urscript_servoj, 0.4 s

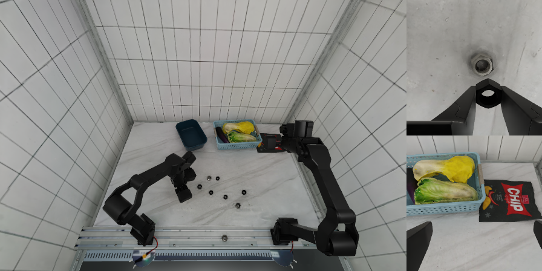R joints 0 69 75 -45 0 -1, 350 -304 292, 77 0 -64, 1 -100 1, 86. L joints -34 88 57 -61 0 29, 203 169 65, -2 2 -100, -89 -45 1, 17. Camera -143 68 880, 66 -2 -75, 0 -100 2
servoj([0.0038, 1.2100, 1.3140, -0.7915, 0.0022, -0.0188]) # right
rq_move(0) # right
servoj([-0.5903, 1.5341, 1.0030, -1.0720, -0.0066, 0.5082]) # left
rq_move(206) # left

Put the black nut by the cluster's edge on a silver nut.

servoj([-0.6004, 1.5971, 0.9578, -0.9668, -0.0057, 0.4990]) # left
rq_move(255) # left
